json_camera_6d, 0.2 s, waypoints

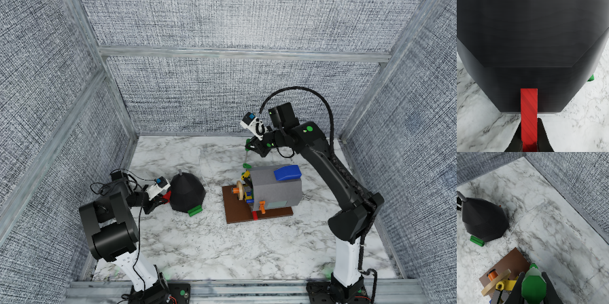R 77 -26 804, -60 12 79, 57 -63 53, 17. L -265 198 914, 60 19 78, 51 65 -56, 11. Camera 900, 3 -63 -78
{"right": {"position": [0.077, -0.026, 0.804], "rotation": [-0.563, -0.765, -0.313, 0.567, -0.633, 0.527], "gripper": 0.017}, "left": {"position": [-0.265, 0.198, 0.914], "rotation": [0.614, -0.733, -0.292, 0.515, 0.653, -0.556], "gripper": 0.011}}

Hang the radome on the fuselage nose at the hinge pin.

{"right": {"position": [0.077, -0.026, 0.804], "rotation": [-0.564, -0.764, -0.313, 0.566, -0.633, 0.528], "gripper": 0.005}, "left": {"position": [-0.264, 0.207, 0.917], "rotation": [0.613, -0.742, -0.272, 0.520, 0.638, -0.567], "gripper": 0.000}}
